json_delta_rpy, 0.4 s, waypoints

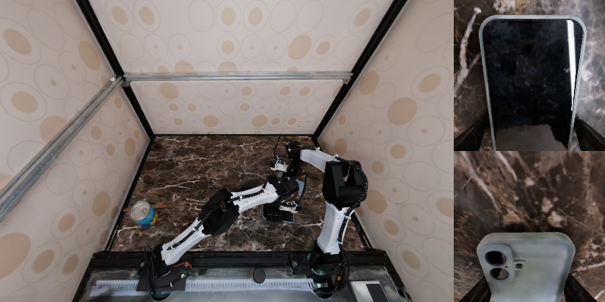R 386 -282 19, -1 0 -100, 85 -53 -1, 74. L 211 -172 14, -4 -18 -98, -99 15 1, 94. Camera -60 61 798, 64 -1 -77, -1 -100 1

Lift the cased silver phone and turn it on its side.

{"right": {"position": {"x": -0.1, "y": 0.0, "z": -0.1}, "grip": 0.34}, "left": {"position": {"x": -1.1, "y": -1.3, "z": 0.9}, "rotation": {"roll": -0.1, "pitch": 0.1, "yaw": 0.1}, "grip": 0.55}}
